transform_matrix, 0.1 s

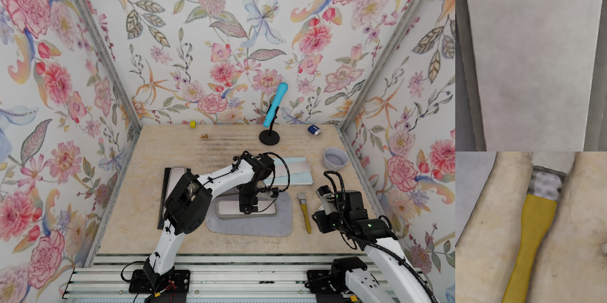R 198 -267 97, 52 14 -84, 26 -97 1, 42. L 271 -2 66, -1 1 -100, -100 -2 1, 91. Camera -124 67 863, 64 1 -77, 0 -100 -1
right matrix: 0.813 0.262 0.520 0.198 0.224 -0.965 0.135 -0.267 0.537 0.007 -0.843 0.097; gripper: 0.042
left matrix: 0.016 -1.000 -0.009 0.271 -1.000 -0.016 0.012 -0.002 -0.012 0.009 -1.000 0.066; gripper: 0.091

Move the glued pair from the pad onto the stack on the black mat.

right matrix: 0.853 -0.032 0.521 0.187 -0.026 -0.999 -0.019 -0.274 0.521 0.003 -0.854 0.083; gripper: 0.039
left gripper: 0.092
